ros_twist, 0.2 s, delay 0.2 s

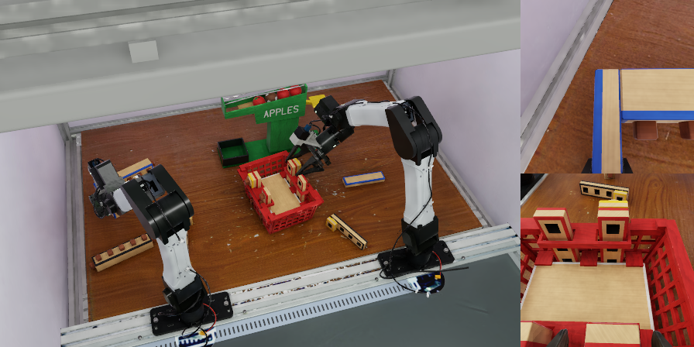R 319 -60 114, -15 85 -51, 99 16 -1, 59. L 375 478 68, 66 28 -69, 38 -93 -2, 15. Camera -598 311 1164, 65 -19 -74, -27 -96 1

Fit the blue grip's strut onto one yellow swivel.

right_twist: {linear: {x: 0.004, y: -0.032, z: 0.013}, angular: {x: -0.02, y: 0.00, z: 0.01}}
right_gripper: {position: 0.060}
left_twist: {linear: {x: 0.019, y: -0.083, z: 0.077}, angular: {x: 0.17, y: -0.28, z: -0.30}}
left_gripper: {position: 0.000}
